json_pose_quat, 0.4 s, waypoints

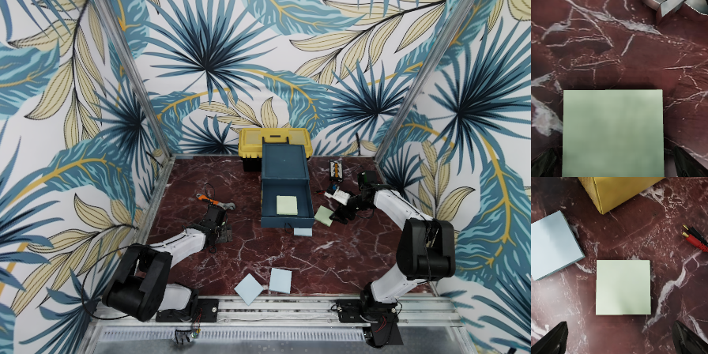R 349 -248 90, 28 40 -87, 85 -53 2, 84. L 273 247 17, 46 5 -89, 12 -99 0, 93. Camera -131 63 877, 64 -2 -77, 0 -100 2
{"right": {"position": [0.349, -0.248, 0.090], "rotation": [0.113, -0.844, -0.473, -0.227], "gripper": 0.084}, "left": {"position": [0.273, 0.247, 0.017], "rotation": [0.012, -0.969, -0.058, -0.239], "gripper": 0.093}}

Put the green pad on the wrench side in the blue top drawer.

{"right": {"position": [0.345, -0.254, 0.073], "rotation": [0.119, -0.852, -0.466, -0.207], "gripper": 0.082}, "left": {"gripper": 0.094}}
